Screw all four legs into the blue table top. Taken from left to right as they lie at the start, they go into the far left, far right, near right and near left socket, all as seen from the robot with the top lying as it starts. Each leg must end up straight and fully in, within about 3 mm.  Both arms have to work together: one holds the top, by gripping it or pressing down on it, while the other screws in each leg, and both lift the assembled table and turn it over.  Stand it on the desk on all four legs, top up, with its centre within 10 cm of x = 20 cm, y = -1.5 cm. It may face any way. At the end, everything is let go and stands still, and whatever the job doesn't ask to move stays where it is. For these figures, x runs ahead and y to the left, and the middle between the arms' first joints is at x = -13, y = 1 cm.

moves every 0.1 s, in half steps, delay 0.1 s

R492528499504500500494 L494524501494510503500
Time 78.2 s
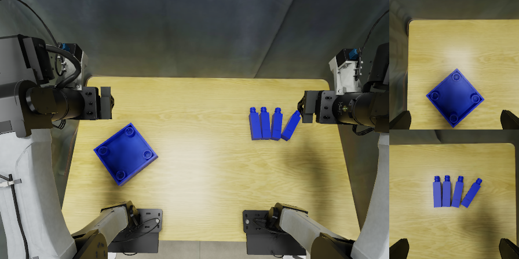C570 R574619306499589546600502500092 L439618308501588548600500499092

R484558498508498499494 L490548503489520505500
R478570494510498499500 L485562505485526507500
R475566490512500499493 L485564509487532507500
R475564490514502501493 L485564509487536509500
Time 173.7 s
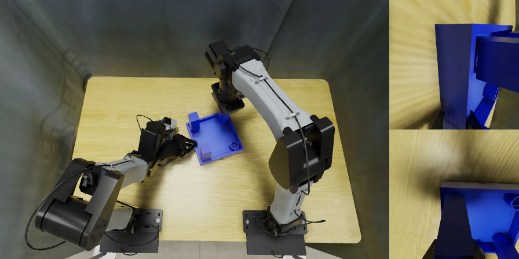C570 R525666325503600501536500407029 L500689301574558532555419520023

R507522495496518498490 L489526487491496509500
R507522495496516498490 L489524489493496509500
R507522495496516498490 L489522491493496507500
R507522495496516498490 L489522491493496507500
R507522495496516498490 L489524489493496507500
R507522495496516498490 L489524489493496507500
R505520494496516498490 L489526489491496509500
R505520494496516498490 L489526487491496509500
R507520495496516498490 L489524489493496507500
R507520495496516498490 L489522489493496507500
R505520494496516498490 L489524487491496509500
R505520494496516498490 L489524489491496509500
R505520494496516498490 L489522491493496507500
R507520495496516498490 L489522491493496507500
R507520495496516498490 L489524489493496507500
R505510494496516498532 L489522489493496507500
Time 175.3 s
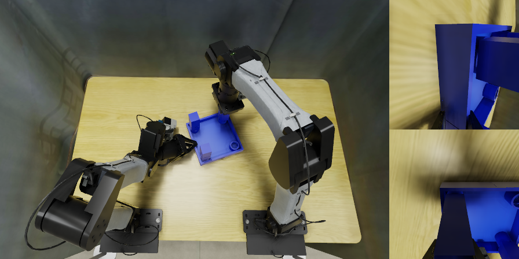C570 R525667325503600501533500406029 L500689301574558532555419520023

R505500494496516498532 L489524489491496509500
R505470494496512498530 L489526489491496509500
R502434498500500500507 L489522491493496507500
R499392508511488495500 L489522489493496507500
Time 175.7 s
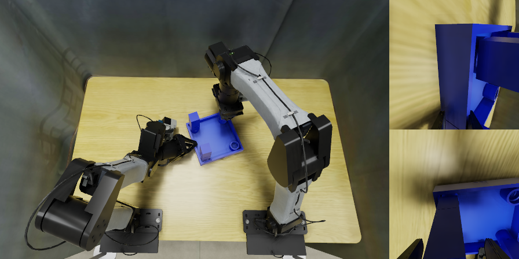C570 R526666324505600497524496403064 L500689301574558532555419520023

R501370512517478492500 L489522489493496507500
R530408503522468484500 L489524489493496507500
R553454493524460478500 L489524489493496507500
R556478479516462477500 L489526487491496509500
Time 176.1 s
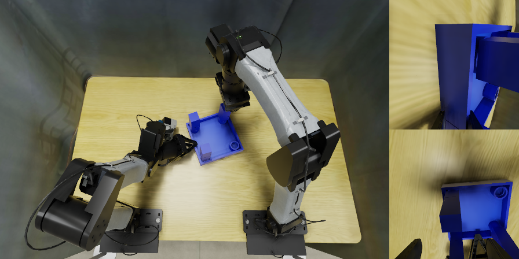C570 R529652325511599504527501404066 L500689301574558532555419520023

R569474472516460477495 L489526487491496509500
R577476473520458478495 L489524489493496507500
R575478473516462477500 L489522491493496507500
R583480472516462475500 L489526487491496509500
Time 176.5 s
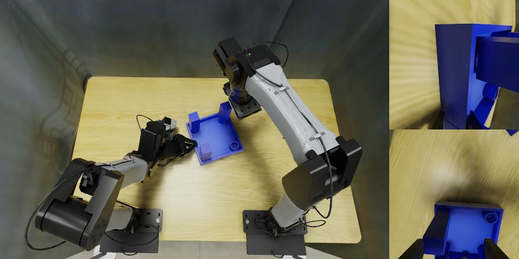C570 R538653321520597514540505409061 L500689301574558532555419520023

R585486472517458473500 L489526489491496509500
R579486469512460475500 L489524489493496507500
R581486470513460473500 L489522491493496507500
R583492472515458471500 L489524489493496507500
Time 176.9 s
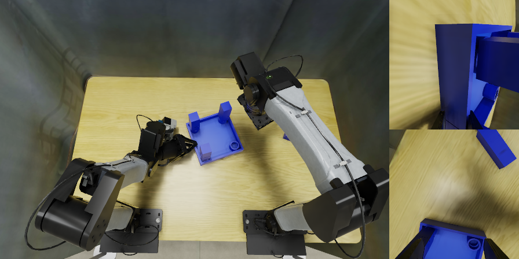C570 R550654318527593525552508415061 L500689301574558532555419520023

R577496471511462471500 L489524489491496509500
R573504471509460471494 L489526487491496509500
R571518473511460469494 L489522491493496507500
R572526467507460469500 L489522491493496507500
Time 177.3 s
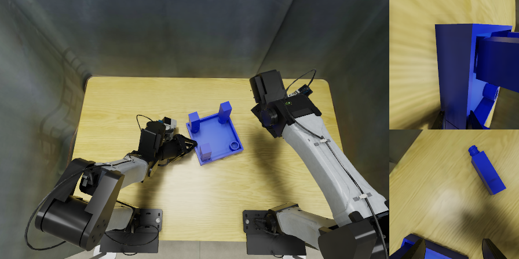C570 R562657315532586539563511423057 L500689301574558532555419520023

R565534468505462468500 L489524489493496507500
R559544474503464470500 L489524489493496507500
R551550473501466472500 L489524489491496509500
R536536477498470476500 L489526487491496509500
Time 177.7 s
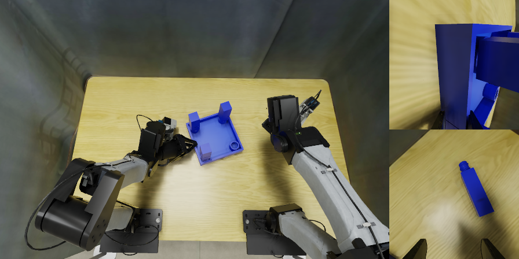C570 R572666311536579549572510431056 L500689301574558532555419520023

R526528482498472480500 L489522491493496507500
R521524490500474484500 L489524489493496507500
R519526488497476486500 L489524489493496507500
R511522489497476488500 L489524489491496509500
